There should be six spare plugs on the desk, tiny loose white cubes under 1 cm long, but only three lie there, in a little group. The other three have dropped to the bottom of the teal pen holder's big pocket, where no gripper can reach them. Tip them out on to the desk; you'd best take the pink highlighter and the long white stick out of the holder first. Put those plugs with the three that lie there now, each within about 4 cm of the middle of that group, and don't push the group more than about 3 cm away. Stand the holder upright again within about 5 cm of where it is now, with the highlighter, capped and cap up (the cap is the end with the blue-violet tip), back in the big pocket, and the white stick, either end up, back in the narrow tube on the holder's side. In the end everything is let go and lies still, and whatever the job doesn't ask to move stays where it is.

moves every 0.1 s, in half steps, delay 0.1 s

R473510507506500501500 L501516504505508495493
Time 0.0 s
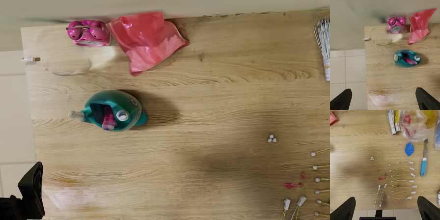C598 R572630180498589545600501502092 L428628209500586551600500500092

R444518515513498502500 L501532508510518490494
R447514510513500502500 L505528505512518490500
R446508504517506503493 L513524504516524487491
R441506509521508502493 L517522505519528484491
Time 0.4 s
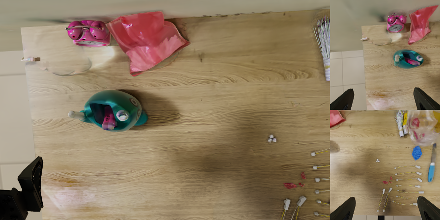C598 R564635183495588548600501507091 L427634210505585553600496497084

R429514510521506502500 L516528507519532482495
R452510505515510503500 L520518506516528487500
R456510506515512503495 L520518508520530486491
R447508512519510503495 L520518508522530486491
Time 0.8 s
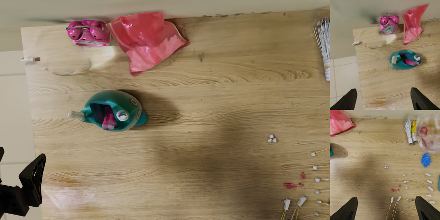C598 R552638186494583555600501509085 L427641211516581557599490487076

R433512513521508504500 L518526507523532483495
R457508508517510503500 L520514506520528486500
R459508508517512503495 L520512506522530486491
R450506514521510504495 L518514511524530485491
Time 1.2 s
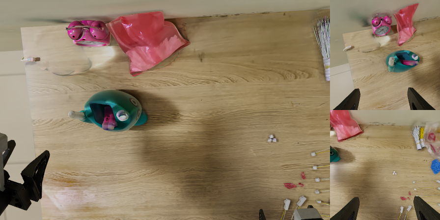C598 R541642188493579561599501511080 L427647212528576559596484475067

R436512514523508504500 L516526511523532481495
R459508510517510503500 L516518509519528484500
R459510512515510503495 L514520512521528484491
R451514520519510503495 L515520513524530485491
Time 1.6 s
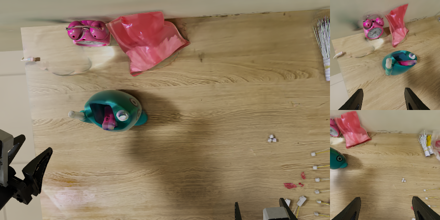C598 R531645190491572569599502512075 L428653213540569561591480464058

R433526521519508503500 L514528512525532481495
R458524514512508500500 L512518510522526486500
R458522514512510500495 L512516512524526485491
R449516520516508501495 L511516514526528485491
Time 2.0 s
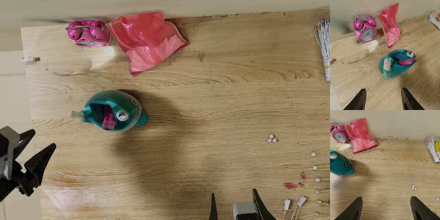C598 R520648193489566575599502513071 L429659214551562559585476452049

R433524521519506503500 L510526512527530481495
R458524514512508500500 L510516510524524485500
R458522512514508499495 L517512515524520489495
R446516518519506503495 L523510522524516489500
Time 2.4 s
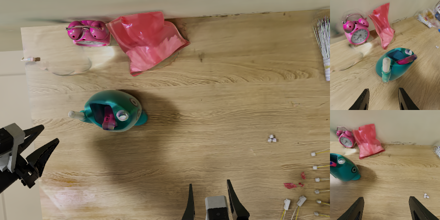C598 R509652196488559580599502513066 L429665215562555557577474442041

R432524519518504501500 L529520525520516486500
R456526513512506498500 L530514517512514486500
R456524513514506497500 L524500510508510488500
R446518516519506503500 L515490505509506492500
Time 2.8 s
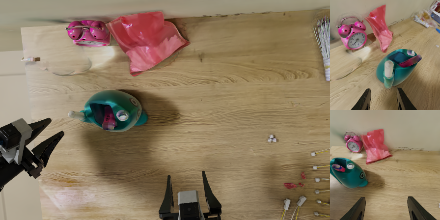C598 R498656199487552584599501515063 L431669218566549556573475436038

R432524517518504501500 L513488506509506494500
R455524511512504498500 L513490504509506494500
R452518515514504497491 L513490506509506494500
R441504521521504502491 L509492504507504495500
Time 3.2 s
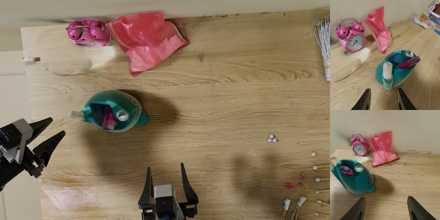C598 R488661201486545588599501515061 L432669218567548556572476435038

R425510522522502500500 L507494503
R442502517516502499500
R443494519518504501495
R435486523521504504495
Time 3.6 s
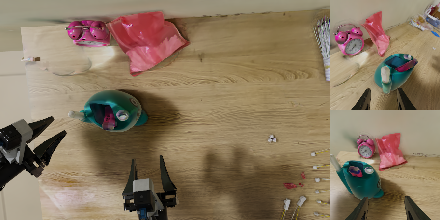C598 R479667204485539591599500516053 L433667218569545557570476433038

R429492522521502502500
R438502516518502499500
R461492511512502500500
R467486510512502500500
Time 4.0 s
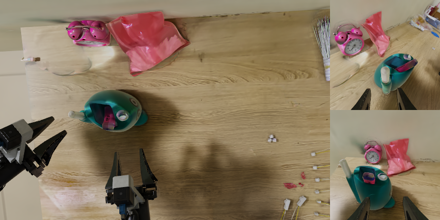C598 R469670206484531594599500517050 L433667219569544557570476433038

R468480512513502504500
R463484511513502504500
R467492508509502502500
R469490508509502502500
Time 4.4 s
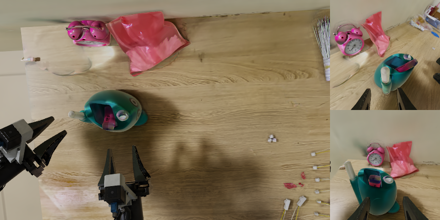C598 R465670208484527595599499517050 L433667219569544557570476433038

R471484508509502504500
R471484508509502504500
R473486507509502504500
R475488507509502504500
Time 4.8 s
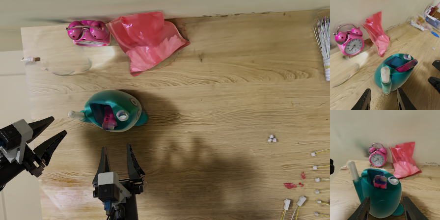C598 R462671209484525596599498517050 L433667219569544557570476433038

R480486504507502503500
R484484503
R486480503505502503500
R488482502505500503500
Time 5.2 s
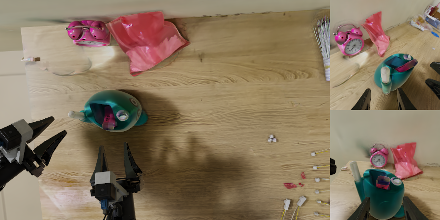C598 R461672209484524596599498517050 L433667219569544557570476433038

R488484502
R490488502
R494492501
R498496500
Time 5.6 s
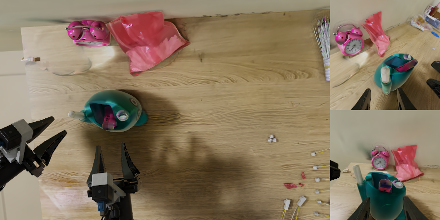C598 R459670209484522596599499517050 L433667219569544557570476433038

hold
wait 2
R498506521 L516510511
R496514542500500502500 L531520523
R494522554 L543524522493498497500
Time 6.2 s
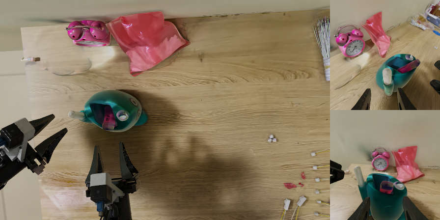C598 R458669210484521596599499516050 L434669220569544557570480431038

R499526561498498502500 L543520520489496496500
R502518553 L531512514489494496500
R500510541 L521508512491494496500
R499502525 L509502504493494495500
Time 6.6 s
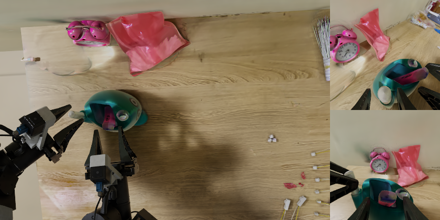C598 R458673218485521597599500515050 L441673224570545556569479431038

R499500515 L502498502493494497500
R502502512 L500496500496496499500
R502502512 L498494500
R504502511 L498492500
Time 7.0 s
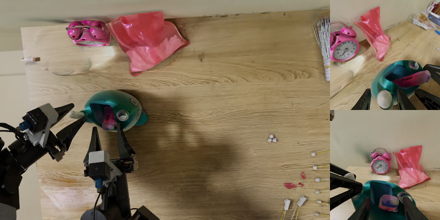C598 R457673219484521597599500516050 L442674225569546556570476432038

R504502511 L498492500
R504502509498500500465 L498492500500498500468
R501502504498500500465 L498492500500498500468
R498500500498500500484 L500492500502498500487
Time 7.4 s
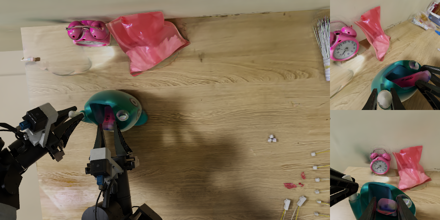C598 R458673220484521596599501517029 L442674225569546556570476433017

R500502498498500498488 L500492500502500500493
R500502500500500500488 L500494500502500500493
R500502498500500500488 L500498500502500500493
R503478495 L497480505
